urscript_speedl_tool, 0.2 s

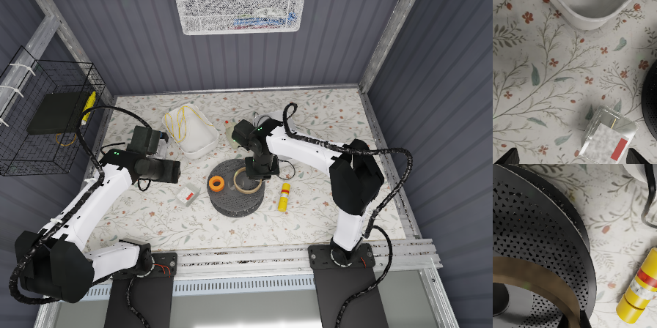R 40 776 403, -2 100 1, 100 2 5, 7. L -261 738 407, 10 91 40, 99 -5 -14, 76. Camera 871, -1 86 51, 100 1 0

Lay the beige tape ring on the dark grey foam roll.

speedl(in_tool([0.000, -0.002, -0.004, 0.00, 0.00, 0.01]), a=5) # right
rq_move(173) # right
speedl(in_tool([0.000, 0.000, 0.000, 0.00, 0.00, 0.00]), a=5) # left
rq_move(46) # left
